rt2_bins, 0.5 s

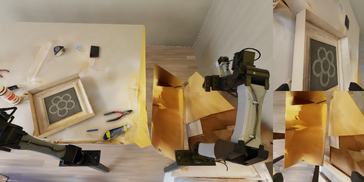R 275 -356 313, 44 2 -90, -2 -100 -3, 92. L 205 665 148, 82 -26 -51, 29 -57 77, 79. Camera -121 16 936, 51 -1 -86, -1 -100 1

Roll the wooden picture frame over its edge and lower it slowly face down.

1 128 128 128 128 128 128 0 128 128 128 128 128 128 39
